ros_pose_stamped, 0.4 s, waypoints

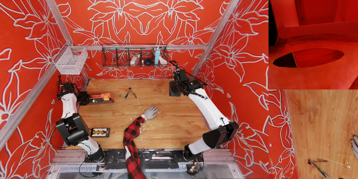R 383 -205 268, 59 5 -81, -81 2 -59, 56. L 367 403 179, 52 -32 -79, 85 4 53, 17. Camera -126 65 882, 64 0 -77, -1 -100 0
right_pose: {position: {x: 0.3834, y: -0.2045, z: 0.2680}, orientation: {x: -0.669, y: 0.674, z: -0.200, w: 0.240}}
right_gripper: {position: 0.0559}
left_pose: {position: {x: 0.3671, y: 0.4031, z: 0.1791}, orientation: {x: 0.687, y: 0.652, z: 0.081, w: 0.310}}
left_gripper: {position: 0.0170}

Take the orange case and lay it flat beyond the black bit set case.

right_pose: {position: {x: 0.3633, y: -0.2144, z: 0.2180}, orientation: {x: -0.690, y: 0.681, z: -0.174, w: 0.172}}
right_gripper: {position: 0.0560}
left_pose: {position: {x: 0.3721, y: 0.3931, z: 0.1991}, orientation: {x: 0.685, y: 0.618, z: 0.132, w: 0.362}}
left_gripper: {position: 0.0000}
